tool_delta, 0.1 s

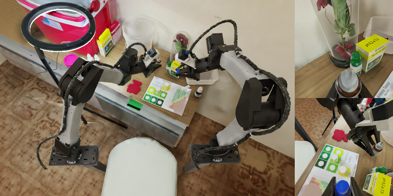R 129 664 472, -80 59 13, 12 -5 99, 23. L 46 750 587, 84 31 44, 44 10 -89, 28. Camera 827, -1 89 46, 100 1 0

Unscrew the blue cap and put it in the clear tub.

R472527484481486519477 L480459529515497486485
